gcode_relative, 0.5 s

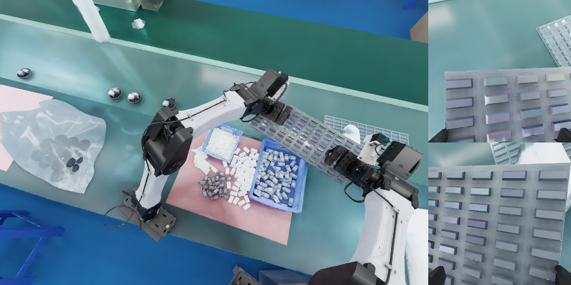R 480 -204 155, 51 27 -81, 9 -96 -27, 95. L 533 61 146, 60 -29 -75, -14 -96 26, 95. Camera 63 -7 798, 33 24 -91, 59 -81 0

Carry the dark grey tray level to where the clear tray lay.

T1 G91 G1 X-24.6 Y-28.1 Z-2.1 A0.3 B0.4 C-4.7 S94.1
T2 G91 G1 X-5.8 Y-33.2 Z-1.6 A0.4 B0.1 C-4.5 S94.6
